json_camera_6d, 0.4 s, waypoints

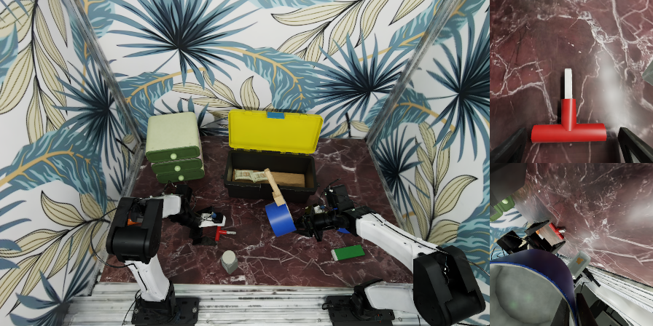R 160 221 820, -84 31 46, 41 90 16, 5. L -113 261 920, 68 51 53, -11 78 -62, 88. Camera 904, 1 -61 -79
{"right": {"position": [0.160, 0.221, 0.820], "rotation": [0.361, -0.319, 0.876, 0.413, 0.897, 0.157], "gripper": 0.005}, "left": {"position": [-0.113, 0.261, 0.920], "rotation": [0.727, -0.365, -0.582, -0.106, 0.778, -0.620], "gripper": 0.088}}

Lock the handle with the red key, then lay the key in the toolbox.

{"right": {"position": [0.160, 0.221, 0.820], "rotation": [0.361, -0.319, 0.877, 0.413, 0.897, 0.156], "gripper": 0.000}, "left": {"position": [-0.108, 0.262, 0.927], "rotation": [0.727, -0.359, -0.585, -0.094, 0.792, -0.603], "gripper": 0.089}}
